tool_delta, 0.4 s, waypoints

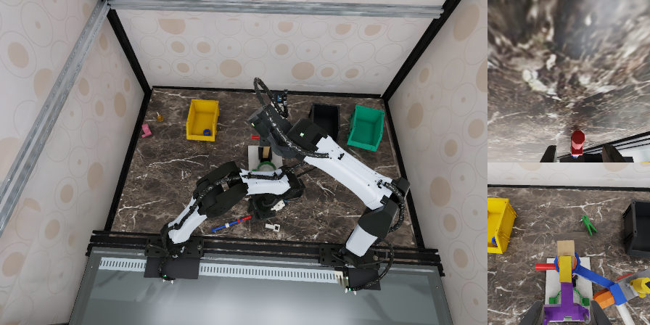R 90 676 472, -1 69 73, 100 2 0, 36. L 26 949 280, -44 88 -17, 34 -1 -94, 37. Camera 978, 0 89 47, 100 0 0

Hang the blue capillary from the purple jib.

R500500500500500500501 L499500513498506500501
